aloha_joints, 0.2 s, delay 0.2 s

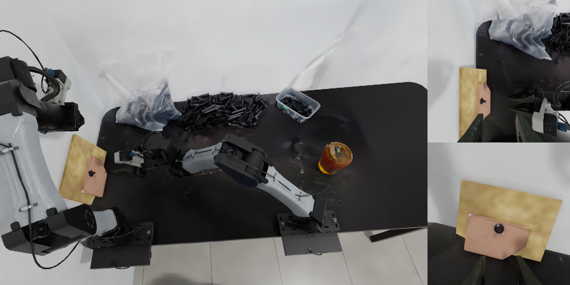R joints 65 145 97 40 -29 -18, 209 326 114, -6 99 -12, 96 9 25, 33. L joints 20 73 99 -88 10 18, 243 369 332, 49 -1 -87, -1 -100 1, 35. Camera -166 12 858, 51 -3 -86, -6 -100 -1
[0.353, 1.277, 1.725, -1.538, 0.179, 0.322, 0.38, 1.130, 2.530, 1.699, 0.692, -0.498, -0.320, 0.36]

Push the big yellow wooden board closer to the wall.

done
